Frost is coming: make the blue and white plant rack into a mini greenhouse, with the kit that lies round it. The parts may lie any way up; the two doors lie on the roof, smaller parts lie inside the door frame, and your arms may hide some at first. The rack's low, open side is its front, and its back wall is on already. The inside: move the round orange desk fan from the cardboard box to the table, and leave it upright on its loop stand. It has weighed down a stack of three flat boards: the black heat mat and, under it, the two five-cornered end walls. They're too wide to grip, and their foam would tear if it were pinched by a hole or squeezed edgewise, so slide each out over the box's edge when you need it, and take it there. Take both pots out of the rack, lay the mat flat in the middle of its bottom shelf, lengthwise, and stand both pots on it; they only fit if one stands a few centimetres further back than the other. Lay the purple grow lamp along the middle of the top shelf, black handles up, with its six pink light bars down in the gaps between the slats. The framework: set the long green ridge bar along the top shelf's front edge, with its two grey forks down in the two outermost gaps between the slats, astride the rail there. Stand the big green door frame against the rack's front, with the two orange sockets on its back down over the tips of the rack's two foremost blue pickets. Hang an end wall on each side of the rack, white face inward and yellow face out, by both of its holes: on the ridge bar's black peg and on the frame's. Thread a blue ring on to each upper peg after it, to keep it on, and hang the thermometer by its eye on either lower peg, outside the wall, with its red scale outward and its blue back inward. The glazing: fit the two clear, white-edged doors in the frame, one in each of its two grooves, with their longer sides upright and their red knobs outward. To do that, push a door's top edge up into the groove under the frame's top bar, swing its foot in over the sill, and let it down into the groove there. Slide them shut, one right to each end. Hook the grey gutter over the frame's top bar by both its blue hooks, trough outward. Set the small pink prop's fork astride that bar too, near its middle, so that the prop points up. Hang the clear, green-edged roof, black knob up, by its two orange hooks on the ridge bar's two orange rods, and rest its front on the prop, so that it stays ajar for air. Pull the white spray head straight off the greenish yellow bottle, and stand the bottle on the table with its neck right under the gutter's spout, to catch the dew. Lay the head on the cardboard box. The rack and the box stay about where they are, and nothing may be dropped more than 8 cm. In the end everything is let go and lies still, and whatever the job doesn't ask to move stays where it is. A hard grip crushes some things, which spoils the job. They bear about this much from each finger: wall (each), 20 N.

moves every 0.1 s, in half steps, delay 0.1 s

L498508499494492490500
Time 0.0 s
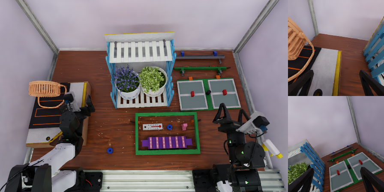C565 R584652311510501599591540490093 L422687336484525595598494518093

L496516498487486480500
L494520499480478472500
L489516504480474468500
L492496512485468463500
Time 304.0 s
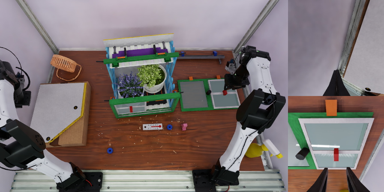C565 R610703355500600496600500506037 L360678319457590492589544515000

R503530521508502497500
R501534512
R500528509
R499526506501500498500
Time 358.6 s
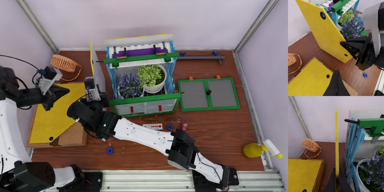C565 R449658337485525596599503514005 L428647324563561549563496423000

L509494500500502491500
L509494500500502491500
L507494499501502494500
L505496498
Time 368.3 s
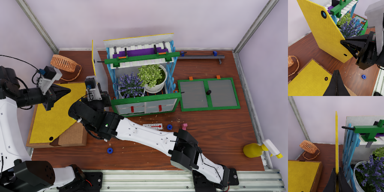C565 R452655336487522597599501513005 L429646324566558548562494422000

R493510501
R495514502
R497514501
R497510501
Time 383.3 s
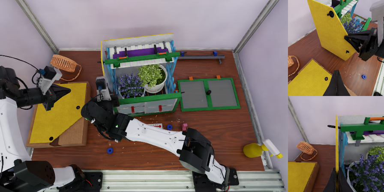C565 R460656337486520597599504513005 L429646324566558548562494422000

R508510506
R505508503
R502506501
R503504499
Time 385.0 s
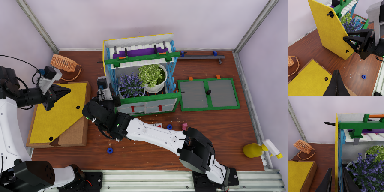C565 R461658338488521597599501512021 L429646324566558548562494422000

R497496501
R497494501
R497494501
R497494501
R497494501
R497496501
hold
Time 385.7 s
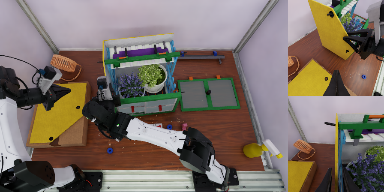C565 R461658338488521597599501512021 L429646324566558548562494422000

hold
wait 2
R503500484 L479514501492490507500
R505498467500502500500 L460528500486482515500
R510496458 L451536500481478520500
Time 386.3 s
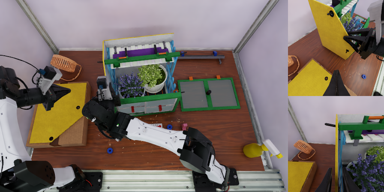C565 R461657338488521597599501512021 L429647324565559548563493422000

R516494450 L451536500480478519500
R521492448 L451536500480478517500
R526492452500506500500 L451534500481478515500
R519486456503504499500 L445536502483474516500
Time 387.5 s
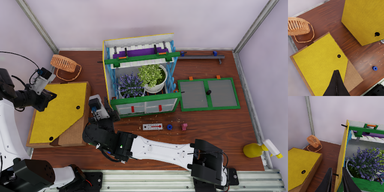C565 R458654319475515596596488527021 L409659324530583548586498448000

R479502461520464474500 L413558495473458523500
R477504457521460470500 L408566492472456524500
R476504455522458469500 L406566492470454525500
R477500455523458471500 L409564491471454528500
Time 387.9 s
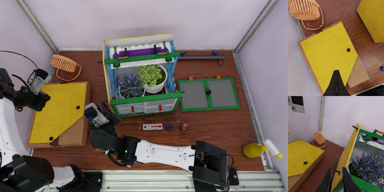C565 R456657314462513591587471540021 L399665323514590542593503463000

R477498455525458472500 L410560493471454528500
R479496461528458476500 L411560492472454531500
R482496464531460477500 L411560490472454531500
R486504469535462479531 L410558489473454531500
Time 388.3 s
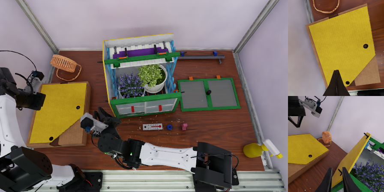C565 R453659309447511584572453551021 L388672323495595531598511481000

R489508472538464481531 L410558489472454533500
R493514474543466481516 L410556489474456534500
R494518477543466481500 L411554490475456537500
R495526482543466481500 L412552488477456538500
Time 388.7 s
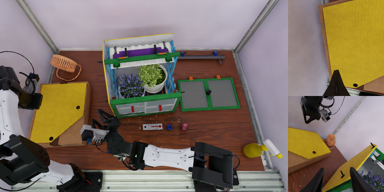C565 R452662305435505575556435552051 L377679322478596517597523498000

R494538481542466478500 L412550488478458540500
R493550479543466477500 L420554485479462539500
R489562477542466474500 L428556482477466538500
R490568475541466471500 L458546486482478522500
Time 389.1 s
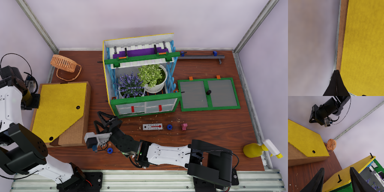C565 R452665303424498566541421545051 L367686321461592502592538511000

R492568476540466473500 L482534491487490509500
R495562475542466474500 L493518492494496504500
R496562476543466477500 L495512493494496504500
R498566477546466480500 L495514493494496504500
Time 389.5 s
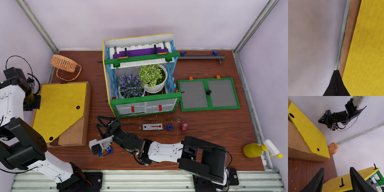C565 R451673302416497553524409533051 L364690321458591496590542513000

R498570477547466481500 L495512493494496504500
R500580482545468482500 L495512493494496504500
R502580483541472485500 L495512493494496504500
R503566484532478489500 L495512493494496504500
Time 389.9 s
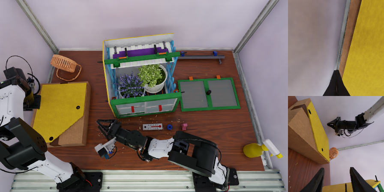C565 R450680301409496542513402517051 L364690321458591496590542513000

R504558487522484491500 L495512493495498502500
R505550489515488492500 L496508494
R507548495510490494500 L497504496
R508548497506492492500
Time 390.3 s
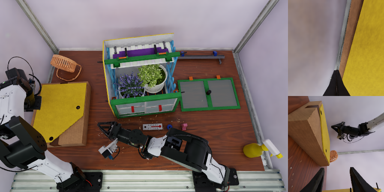C565 R449688301406495534507400504051 L364692320457590493589544513000

R507546499504494493500
R507542499503494495500
R507542499503496495500
R506542501501496494500
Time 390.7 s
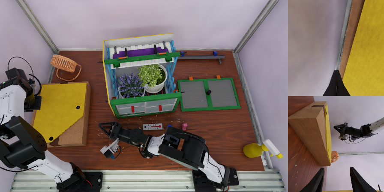C565 R450692301405496532504400501051 L363692320457590493589544513000

R506538501501496494500
R505530498
R504528497
R504526497
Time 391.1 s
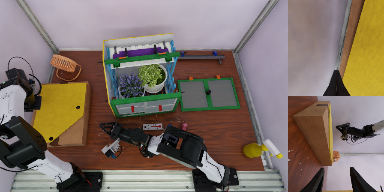C565 R450694302405498532502400500051 L363692320457590493589544513000

R504524497
R504524496
R504524496
R505522498
R505514498
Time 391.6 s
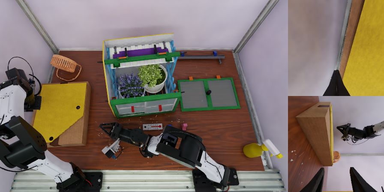C565 R450696301405498531502400500051 L363692320457590493589544513000

R504506500
R504502497
R504504497
R504506497
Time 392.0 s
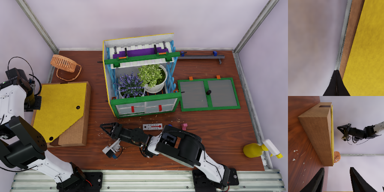C565 R450696301405498530502400500051 L363692320457590493589544513000

R503506499
R501504498
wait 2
L496514504504498502500
L489524508505498503500
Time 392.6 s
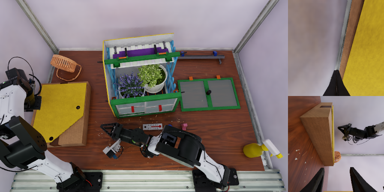C565 R451697301405499530501400500051 L363692320457590494589544513000

L486530511506498505500
L485524513506498505500
L487520509505498503500
L490516502
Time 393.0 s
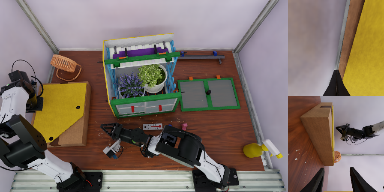C565 R451697301405499530501400500051 L363696321456590495589544514000

L495516497500498500500
L496516494
L496516494496498498500
L497514492
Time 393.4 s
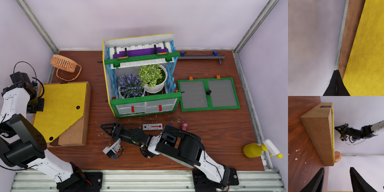C565 R451697301405499530501400500051 L363698320456590495588545514000

L496512494
L496506494
L495504497
L495502497
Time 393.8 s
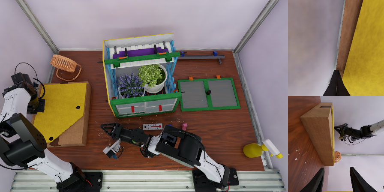C565 R451697301405499530501400500051 L363700320456590494589544513000

L495502497
L496502498
hold
hold
hold
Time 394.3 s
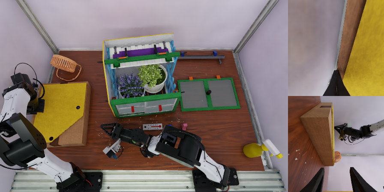C565 R451697301405499530501400500051 L363700320457590493589544514000

L511498510500504500500
L523498520500508500500
L532498529500512500500
L540498533500514500500
L540498531501512503500
L539498526501508503500
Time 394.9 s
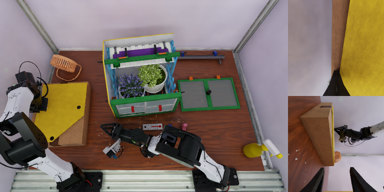C565 R451697301405499530501400500051 L366700322456590495589544510000

L547498517502502501500
L559500507502496501500
L566500501501494498500
L568498498
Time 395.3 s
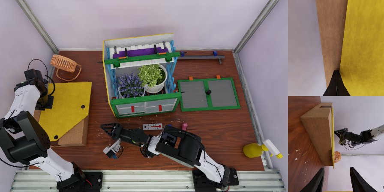C565 R451697301405499530501400500051 L371700326454589496588546507000

L568498498503498495500
L553498493502498492500
L548498493500500491500
L544498493500500491500
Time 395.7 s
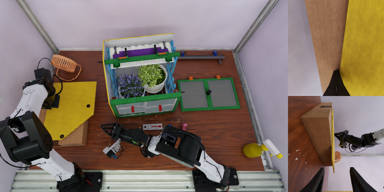C565 R451697301405499530501400500051 L377700327451587497587549508000

L548498493500502491500
L550498493498504490500
L547498494498504490500
L546498493498504490500
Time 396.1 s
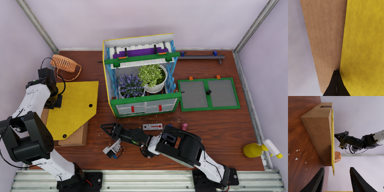C565 R451697301405499530501400500051 L380700328451587497587549507000

L544498493500502491500
L539498493500502491500
L533498492500502491500
L529498492500500491500
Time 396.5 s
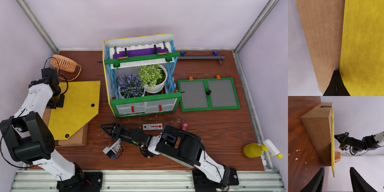C565 R451697301405499530501400500051 L383700328451587498587549506000

L527498491500500491500
L527498491500500491500
L527498491498502490500
L524498492499502493500
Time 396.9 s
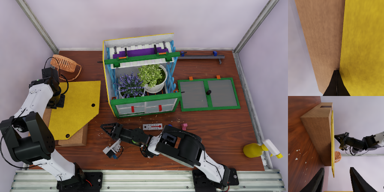C565 R451697301405499530501400500051 L384700328452588498588548506000

L517498493498500495500
L507498495
hold
hold
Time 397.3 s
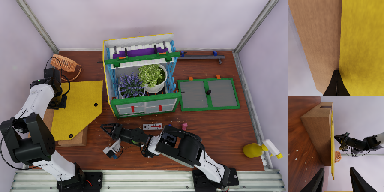C565 R451697301405499530501400500051 L387700327455589498589545506000

L496498500
L496498500
L497498501
hold
L497498501
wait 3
L496498503
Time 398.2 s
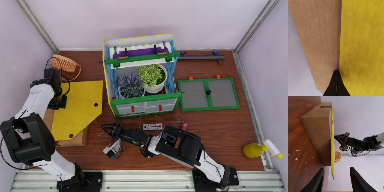C565 R451697301405499530501400500051 L387700326455589497589545506000

L496498504
L496498504
L497498505
L497498505
L497498505
R491510509500496500500 L494486495498500499500
R482518518500490500500 L495472484495500497500
R476526535500492500500 L496462485
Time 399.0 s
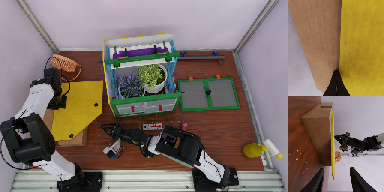C565 R450698301404500530501400501051 L387700326456590496590544505000

R473526549 L495456487497498496500
R470514539500498500500 L499450470501492494500
R463506522498500499500 L502444454504486491500
R457492510499498502500 L504440442506480492500
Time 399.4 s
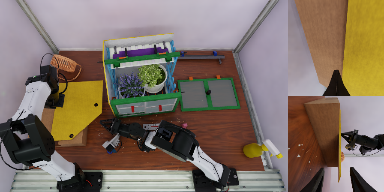C565 R447703308404501529499400501051 L387695324458591494591542506000

R455486509502498505500 L502438441510476494500
R467488504 L501442445513474500500
R480494499 L498444450516474503500
R488494496 L503448444516472503500
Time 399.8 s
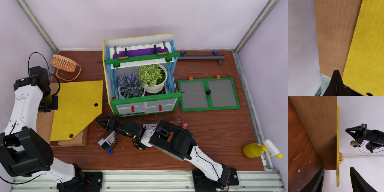C565 R443702310404499529501400500051 L387685317461592494590540517000

R490492497 L507454436513472500500
R490490497 L512460421513468497500
R490490497 L517464412511466496500
R490490497 L519466411511466496500
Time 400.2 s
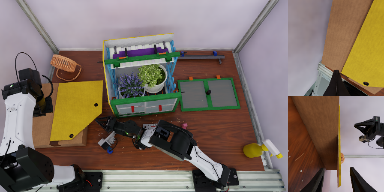C565 R442702310404500529500400501051 L387676309460592498586538533000

R490490497 L517460415515472496500
R494494499 L514456418520476496500
L512454421521480497500
L512450426524482501500
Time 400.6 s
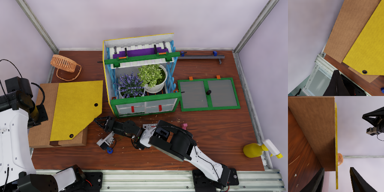C565 R441701310404498528502400500051 L389668297461592502581533548000

L512452430527484504500
L509466446521488503500
L510466447521488506500
L513466446522488509500
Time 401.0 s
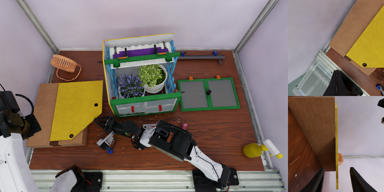C565 R441701310404499528502400500051 L390658286457590512575528560000

L511472456519490507500
L514466449523490512500
L515464447525488512500
L511474461520492510500
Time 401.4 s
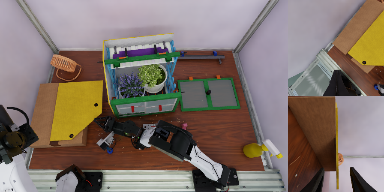C565 R441701310404499528501400500051 L393651277451585521570524568000

L514474462519494512500
L514474467519494512500
L515470465520494514500
L510476476516498512500
